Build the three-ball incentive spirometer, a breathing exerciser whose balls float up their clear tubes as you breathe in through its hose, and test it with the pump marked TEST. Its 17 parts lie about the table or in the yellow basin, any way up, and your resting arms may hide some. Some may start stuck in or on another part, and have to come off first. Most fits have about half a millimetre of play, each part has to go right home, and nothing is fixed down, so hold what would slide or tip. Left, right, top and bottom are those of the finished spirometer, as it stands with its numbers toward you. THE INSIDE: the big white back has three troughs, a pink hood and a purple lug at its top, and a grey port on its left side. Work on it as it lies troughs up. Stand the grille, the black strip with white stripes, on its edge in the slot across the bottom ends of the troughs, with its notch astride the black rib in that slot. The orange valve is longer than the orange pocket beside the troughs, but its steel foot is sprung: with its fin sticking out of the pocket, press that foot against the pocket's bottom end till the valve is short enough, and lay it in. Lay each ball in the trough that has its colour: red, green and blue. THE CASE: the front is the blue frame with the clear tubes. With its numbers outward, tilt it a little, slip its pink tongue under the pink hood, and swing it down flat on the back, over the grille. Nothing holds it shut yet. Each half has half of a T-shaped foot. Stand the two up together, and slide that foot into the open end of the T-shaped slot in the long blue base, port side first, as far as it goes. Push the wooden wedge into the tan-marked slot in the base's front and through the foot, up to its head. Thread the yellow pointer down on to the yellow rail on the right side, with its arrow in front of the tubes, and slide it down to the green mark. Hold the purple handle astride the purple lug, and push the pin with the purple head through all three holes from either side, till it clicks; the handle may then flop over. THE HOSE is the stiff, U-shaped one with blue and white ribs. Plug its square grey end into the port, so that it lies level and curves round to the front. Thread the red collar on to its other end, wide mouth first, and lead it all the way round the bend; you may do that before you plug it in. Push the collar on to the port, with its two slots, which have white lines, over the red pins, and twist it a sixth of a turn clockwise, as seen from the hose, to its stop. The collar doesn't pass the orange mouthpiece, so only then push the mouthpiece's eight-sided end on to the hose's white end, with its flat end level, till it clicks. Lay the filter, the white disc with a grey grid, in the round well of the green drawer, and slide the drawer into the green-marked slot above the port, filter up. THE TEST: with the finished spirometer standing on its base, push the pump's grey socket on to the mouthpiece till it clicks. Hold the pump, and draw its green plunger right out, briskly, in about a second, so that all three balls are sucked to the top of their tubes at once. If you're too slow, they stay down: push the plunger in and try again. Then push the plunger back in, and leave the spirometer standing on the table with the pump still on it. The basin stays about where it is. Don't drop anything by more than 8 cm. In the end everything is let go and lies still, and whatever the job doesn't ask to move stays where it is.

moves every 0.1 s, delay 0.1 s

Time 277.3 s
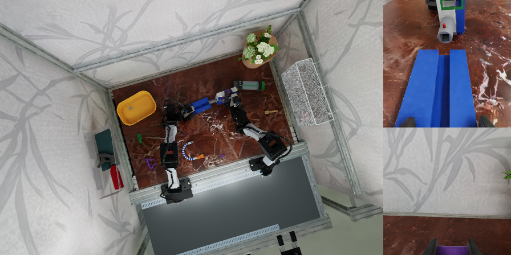C587 R553795320469505595595499531028 L506836295586537535540495409058

R500502499
R495502498501500500490 L492501499
R490502496502500500490 L483501498
R485502495504501501490 L476501497
R482504495504501501490 L473500496499501499500
R482507496503500501490 L476500498
R481510498503500500490 L478503499
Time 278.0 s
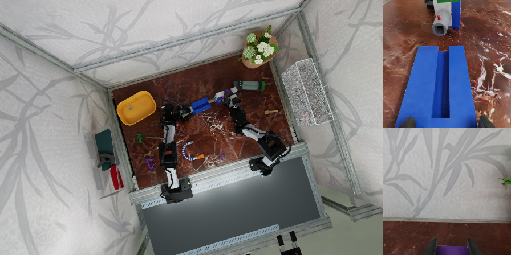C587 R552793319471500596596499529028 L502836294586537534539495408058

R483510500 L481505499
R484508500503500500490 L486503501
R483508499 L491503503503501499500
R483508499503500500490 L495505504503501498500
R483509499 L498506504502501498500
